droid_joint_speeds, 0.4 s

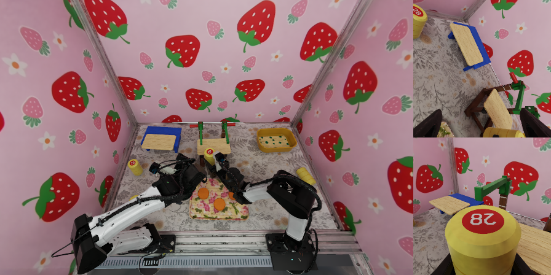R joints 52 108 42 65 18 0, 347 44 173, 84 54 -1, 54 -84 1, 56. L joints -52 66 56 -47 -61 -105, 265 198 253, 86 31 -41, 51 -46 72, 94. Camera -116 63 893, 64 0 -77, -1 -100 0

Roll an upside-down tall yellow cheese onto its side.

[0.00, 0.00, 0.00, 0.01, 0.00, 0.00, 0.52, 0.14, -0.16, -0.23, -0.37, 0.00, 0.01, 0.00]
